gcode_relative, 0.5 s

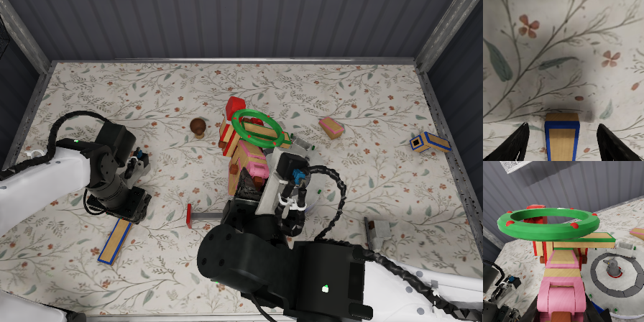R 227 -26 258, 95 9 -29, -2 -93 -36, 31. L 258 244 21, 0 -1 -100, -32 -95 1, 68. Camera 3 4 709, 49 -2 -87, -1 -100 2

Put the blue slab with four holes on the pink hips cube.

T1 G91 G1 X-0.2 Y0.4 Z-0.2 A0.0 B-0.1 C0.2 S0.0
T2 G91 G1 X0.0 Y-0.1 Z0.0 A0.0 B0.0 C0.0 S67.5
